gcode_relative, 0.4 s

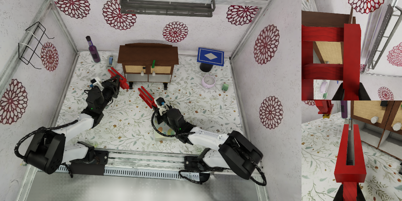R 261 -31 131, 70 63 -33, 66 -75 0, 14. L 365 168 225, 93 -37 -3, 5 4 100, 18. Camera -122 -21 935, 46 1 -89, 5 -100 1

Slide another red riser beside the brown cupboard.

T1 G91 G1 X35.4 Y-81.1 Z2.8 A0.8 B-1.5 C-12.7 S0.0
T2 G91 G1 X28.5 Y45.6 Z-28.8 A1.8 B-2.5 C-11.6 S5.0
